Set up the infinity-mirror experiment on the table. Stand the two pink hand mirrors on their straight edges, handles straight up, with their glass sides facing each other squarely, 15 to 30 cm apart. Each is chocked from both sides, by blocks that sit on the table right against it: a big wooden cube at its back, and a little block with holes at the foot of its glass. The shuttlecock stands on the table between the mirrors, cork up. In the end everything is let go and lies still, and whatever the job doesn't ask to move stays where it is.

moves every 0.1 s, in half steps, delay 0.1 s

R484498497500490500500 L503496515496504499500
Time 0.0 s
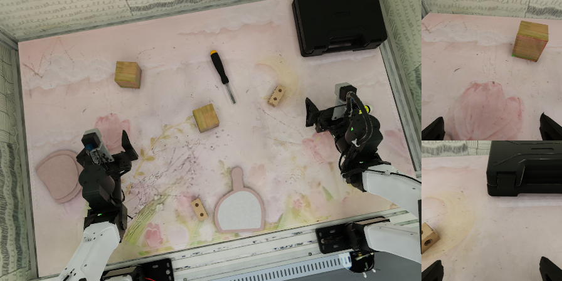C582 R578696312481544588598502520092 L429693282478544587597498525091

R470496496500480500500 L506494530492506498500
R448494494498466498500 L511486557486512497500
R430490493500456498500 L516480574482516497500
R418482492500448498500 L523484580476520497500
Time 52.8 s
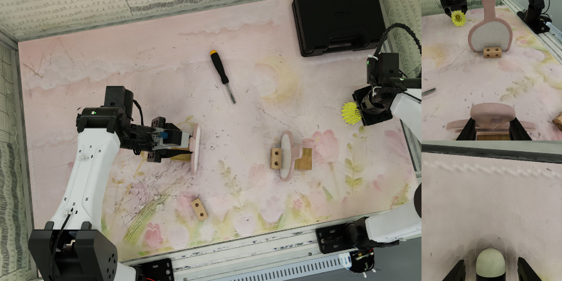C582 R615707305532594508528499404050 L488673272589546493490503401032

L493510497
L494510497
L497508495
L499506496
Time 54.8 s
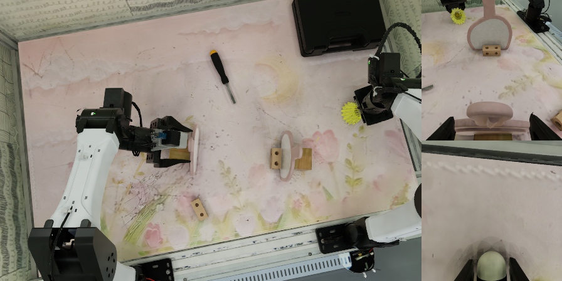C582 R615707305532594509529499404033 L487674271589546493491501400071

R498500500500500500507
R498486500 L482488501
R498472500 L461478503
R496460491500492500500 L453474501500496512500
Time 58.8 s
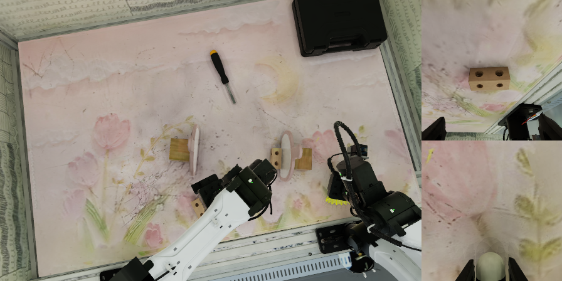C582 R588703254507595531599498483032 L496689233467592480545497411089

R492492509506498503500 L496494501503500507500
R493494505 L496496499
R495496503
R498498502
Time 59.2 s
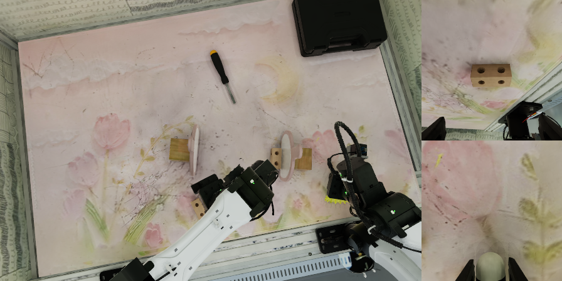C582 R587703255505594533599500485032 L496688233465592481545499411089

R500498502
R502498502
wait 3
R502498500489500502500 L502508502
R502498500477500504500 L502514502
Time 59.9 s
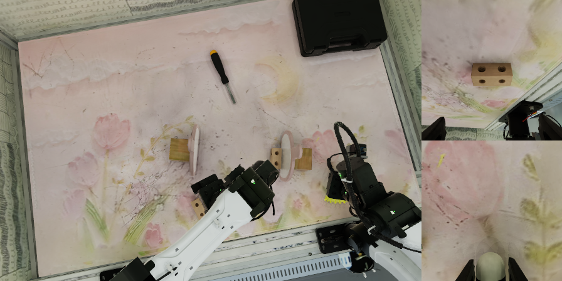C582 R587703255505594533599500485032 L496688233464592481545500411089

R500498500468500506500 L501520504
R497500495462496507500 L503524505
R494512489470494506500 L501536504
R494518487481492504500 L501544504
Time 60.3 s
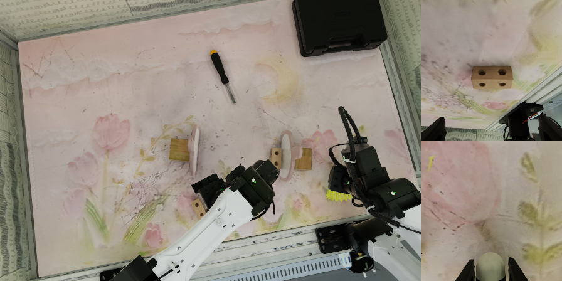C582 R588703256503598517598500482032 L496691233464591481545499411089

R494520487489494504500 L496556501
R498520489493496503500 L492560500
R500520490494498501500 L490558500
R502518488494498501500 L497542504
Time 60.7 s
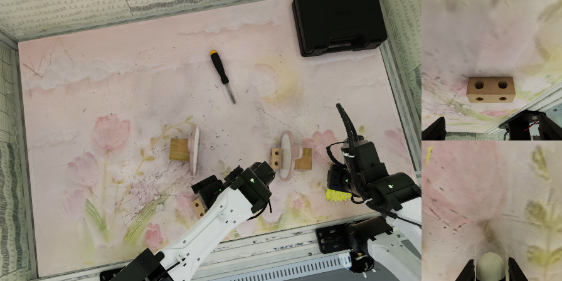C582 R587705256502599516599501484032 L495697232463591480545499411089

R502514490494498499500 L497534504501500494500
R502514488494498499500 L496530501
R502512488494498499500 L490530498
R502514488494498499500 L490528498
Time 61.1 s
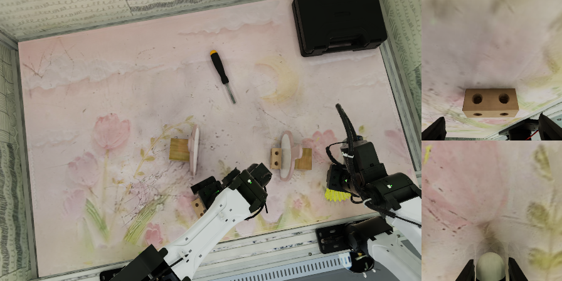C582 R587705256502599516599501484032 L494701232464591481546499411089

R502512488494500499500 L492526498
R502512488494500499500 L490524498
R504512489492500498500 L491522496
R505512487492500498500 L492518498
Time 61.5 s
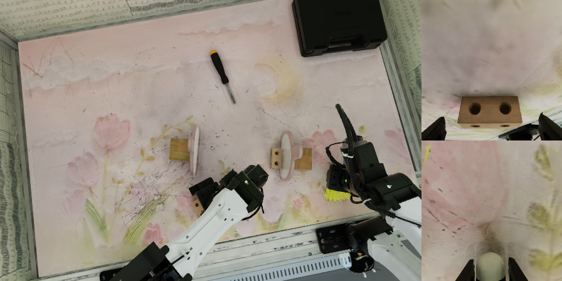C582 R587706256502599516599501484032 L493704231463591480546499411089

R502510488494500499500 L496512501
R502506492 L499506504
R501502496 L498506502
L496504501
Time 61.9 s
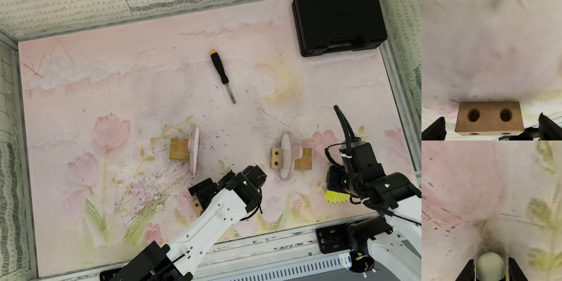C582 R587707255502599514599500484032 L493706231464591481546499411089

hold
hold
L504496501
L504496499
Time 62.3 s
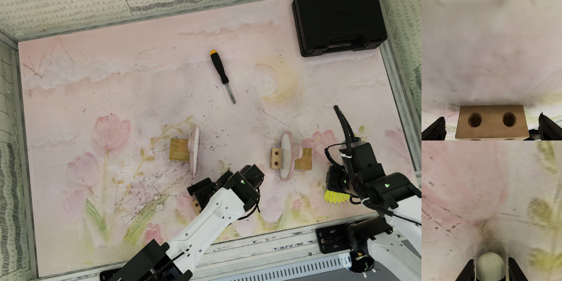C582 R587707255502599514599500484032 L492706231464591481545499411089

L502496498
hold
hold
hold
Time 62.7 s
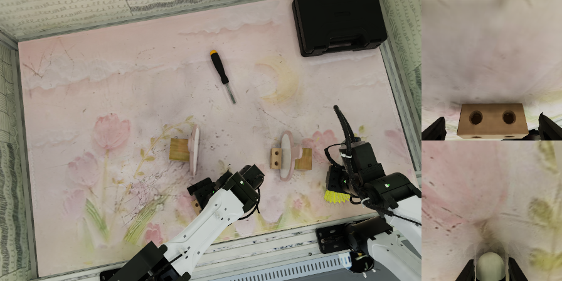C582 R587707255502599514599500485032 L492706231465592481545499411089

hold
R500500498500500500518 L500500500500500500460
R500500498500500500518 L500500500500500500460
R500500498500500500510 L500500500500500500460
L500500500500500500460
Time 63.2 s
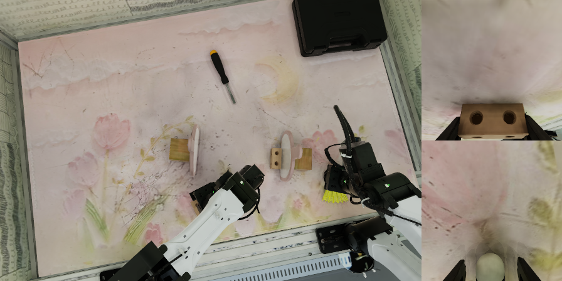C582 R587707255502599514599500484049 L492706231465592481545499411059

L500500500500500500460
L500500500500500500460
R498484498 L500486500
R498466498 L498472500
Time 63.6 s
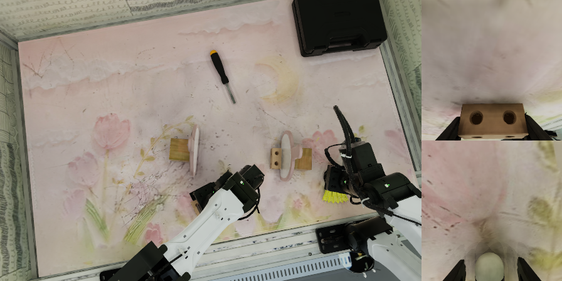C582 R587707254502599513599500484049 L492706231465592481545499411059

R498456500489500502500 L504460513502510500490
R497450506479500504500 L509450526502520498490
R497450506466500506500 L517456548502528498490
R498452500458498508500 L518464563502532502490
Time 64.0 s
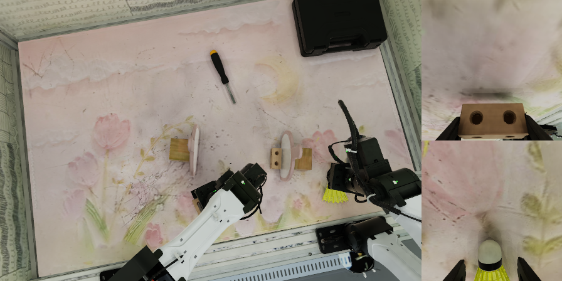C582 R587700256501600503598500483049 L496699236468594486538499407059

R498448498453496509500 L517478572499532506490
R496446497449494511500 L512494578496532509490
R497448495451494509500 L506506576494530511490
R498450491453494509500 L506508576496530511490
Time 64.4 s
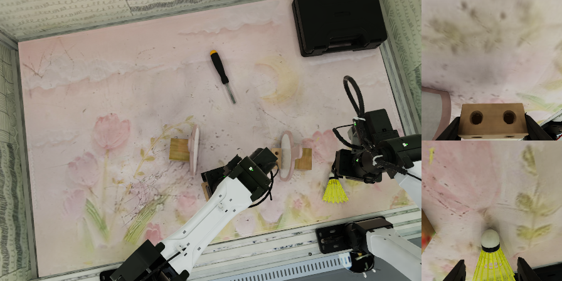C582 R588693259498599484598500483049 L500697246468594491527500404059

R498456487464494507500 L507510579496532511490
R499464485470496506500 L507512579496532511490
R497476483479496504500 L500512553496524511490
R497484485483498503500 L495514546496522511490
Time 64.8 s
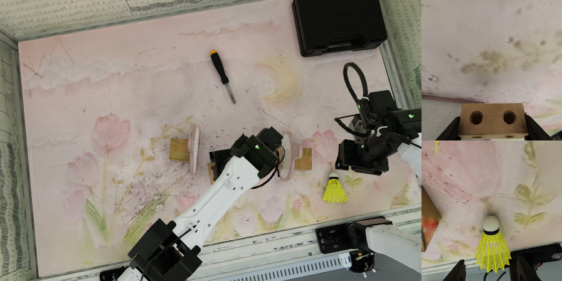C582 R588688259495595471599500485049 L503698259466594496513501401059

R498490487489498502500 L492516541496522511490
R498490491491500502500 L497518548496520509490
R497492495494500501500 L494518540496516509490
R498492498 L488520532496516509490
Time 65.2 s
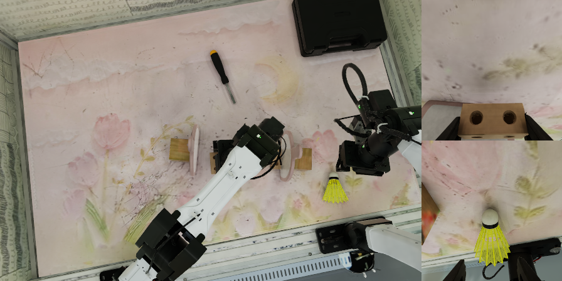C582 R588687258495595468599500485049 L503699265465594499505501400059

R498494498 L485520526496516509490
L485522524498516508490
L487524526498514508490
L489526526501514506490
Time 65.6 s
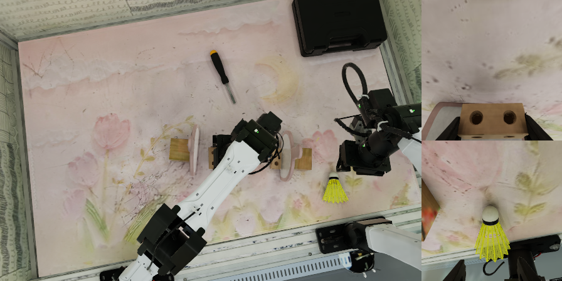C582 R588687258495594466599500485049 L502699267463593501499500400059

L489528524498512508490
L489530524498512508490
L490530520498510508490
L493526517499508506490
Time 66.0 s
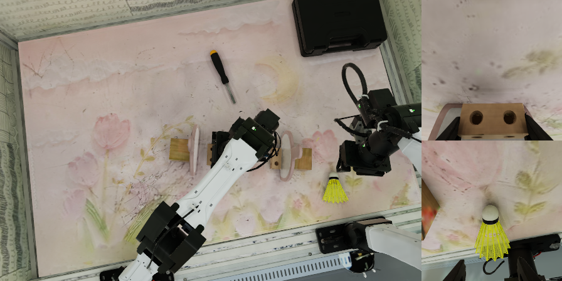C582 R588687258495594466599500485049 L501700270463593502493500400059

L495522513501504506490
L496522509499502506490
L495522507499502506490
L495522507
